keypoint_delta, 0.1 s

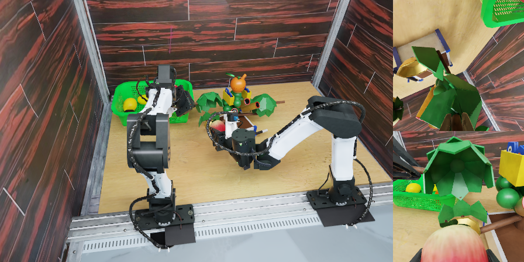R 84 673 732, -40 9 91, 91 14 39, 56. L -16 618 809, 52 62 58, -36 -46 81, 13. Camera 835, 0 68 73, 100 0 0

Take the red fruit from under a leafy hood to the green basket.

R512494487508503503492502496 L500500500502502496499498504
